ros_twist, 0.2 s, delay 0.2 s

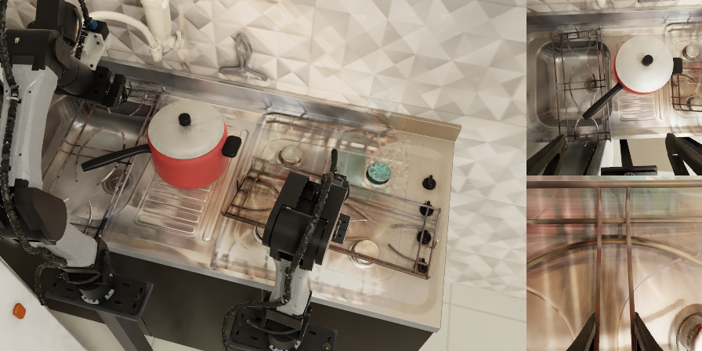R 299 -242 30, 51 -10 -86, -12 -99 4, 32. L 276 240 370, 49 -1 -87, -3 -100 0, 93. Camera -329 -245 1112, 55 14 -82, 25 -97 0

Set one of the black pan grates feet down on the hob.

right_twist: {linear: {x: -0.011, y: 0.002, z: -0.014}, angular: {x: 0.01, y: 0.06, z: -0.02}}
right_gripper: {position: 0.000}
left_twist: {linear: {x: 0.000, y: 0.000, z: 0.000}, angular: {x: 0.00, y: 0.00, z: 0.00}}
left_gripper: {position: 0.093}
